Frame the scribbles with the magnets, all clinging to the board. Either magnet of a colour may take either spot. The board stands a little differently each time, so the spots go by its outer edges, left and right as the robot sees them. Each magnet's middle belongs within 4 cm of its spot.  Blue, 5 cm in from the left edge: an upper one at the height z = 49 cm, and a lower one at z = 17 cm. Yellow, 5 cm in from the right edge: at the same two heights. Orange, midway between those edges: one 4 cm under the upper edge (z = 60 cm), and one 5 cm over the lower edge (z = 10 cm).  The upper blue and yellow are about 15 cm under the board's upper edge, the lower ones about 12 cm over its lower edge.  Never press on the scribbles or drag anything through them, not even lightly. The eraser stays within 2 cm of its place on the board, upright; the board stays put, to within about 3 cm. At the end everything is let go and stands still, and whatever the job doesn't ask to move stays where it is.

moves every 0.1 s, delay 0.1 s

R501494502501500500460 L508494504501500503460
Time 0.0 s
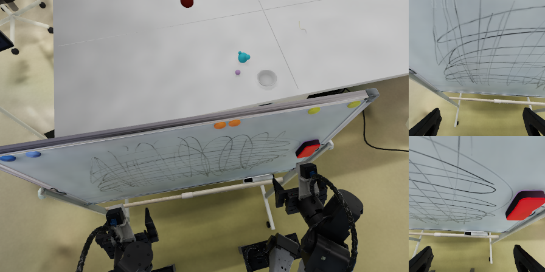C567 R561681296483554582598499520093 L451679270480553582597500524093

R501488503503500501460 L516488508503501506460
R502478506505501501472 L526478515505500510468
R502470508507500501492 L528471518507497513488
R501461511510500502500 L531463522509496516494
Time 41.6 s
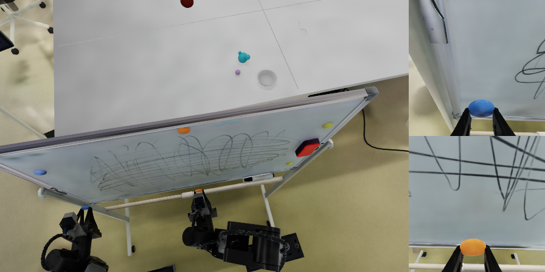C567 R495748299484522596598494517026 L398735281486525596598493517026

R493525507501502505490 L498517510502500506490
R493516512501502506490 L496507512503499508490
R494512516501501506490 L495499514504499508490
R494515517501501503490 L495501516503499506490
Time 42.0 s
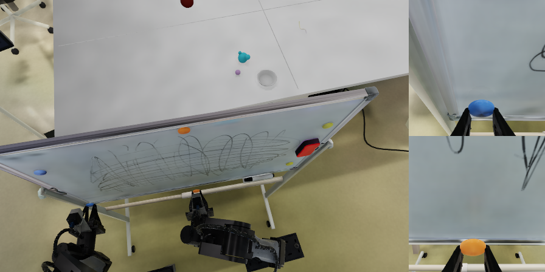C567 R493756302485522597599497516026 L398743285486525596599494516026

R496515514 L494501514502499505490
R496512510 L493499511502498504490
R497508509 L494498509502499503490
R500506509 L496499508
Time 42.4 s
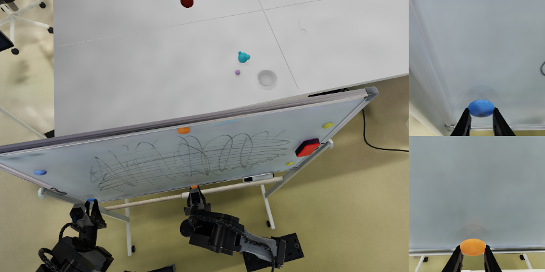C567 R491760306485521597599499515026 L397744289485524596599497516026

R501505509 L497499508
R502506509 L498499508
R501507508 L498501507
R501508508 L498502507
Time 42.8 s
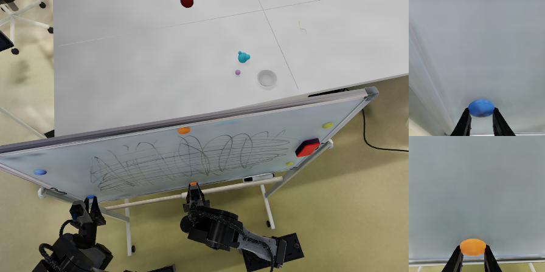C567 R490760308485520597599500515026 L397744291485523596599497516026

R502508507 L498501507
R502508507 L498501506
R502508506 L498501505
R502508506 L499502505
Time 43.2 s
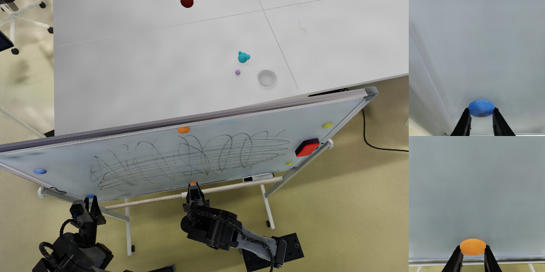C567 R490760309485519597599499515026 L396744291485523596599498516026

R502508506 L499502505
R503508506 L499501505
R502508506 L499501504
R502508506 L499501504
R502508502 L500502501
R501508499 L500501498
R501508499499500498521 L500502498500500500521
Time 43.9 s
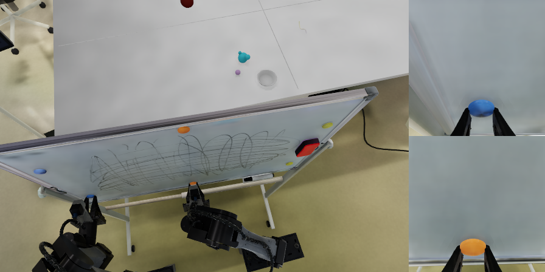C567 R490760309485519597599499515026 L396744291485523596599498516026

R500508499498500498521 L500502498500500500521
R501509499498500498515 L501502499500500500515
R504509499498500497500
R504508499
